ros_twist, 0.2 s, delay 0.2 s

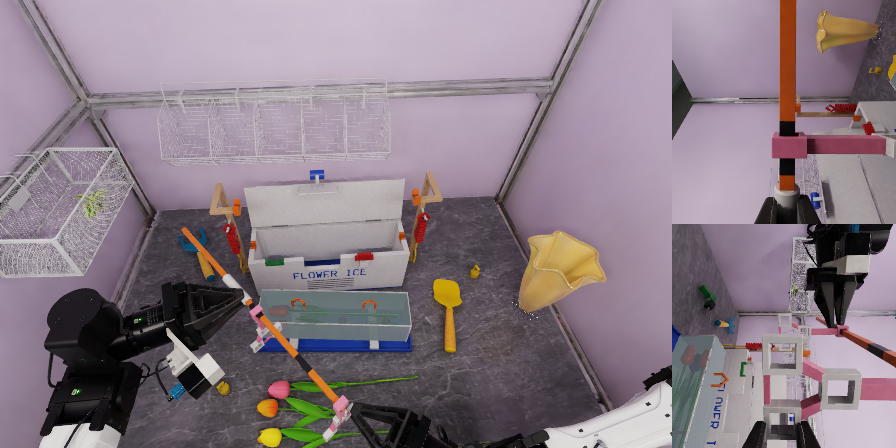R 63 -25 259, 57 82 -1, 1 0 100, 20. L 207 150 351, 34 -94 1, 2 0 -100, 14. Camera -62 11 809, 67 -3 -74, -5 -100 -1

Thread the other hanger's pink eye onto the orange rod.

right_twist: {linear: {x: 0.020, y: 0.016, z: -0.002}, angular: {x: 0.00, y: 0.00, z: 0.00}}
right_gripper: {position: 0.000}
left_twist: {linear: {x: 0.002, y: 0.001, z: 0.000}, angular: {x: 0.00, y: -0.01, z: 0.00}}
left_gripper: {position: 0.000}
